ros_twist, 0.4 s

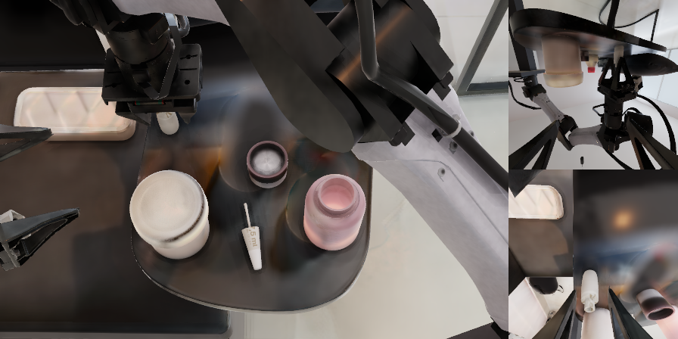R 395 12 648, -3 -2 -100, -32 -95 3, 40. L 323 137 729, 11 -98 -17, 99 11 -1, 91. Camera -5 9 1328, 40 -9 -91, -32 -95 -5

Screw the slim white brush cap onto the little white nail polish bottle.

right_twist: {linear: {x: 0.001, y: -0.001, z: -0.002}, angular: {x: -0.01, y: -0.01, z: 0.00}}
right_gripper: {position: 0.030}
left_twist: {linear: {x: 0.000, y: 0.000, z: 0.000}, angular: {x: 0.00, y: 0.00, z: 0.00}}
left_gripper: {position: 0.092}
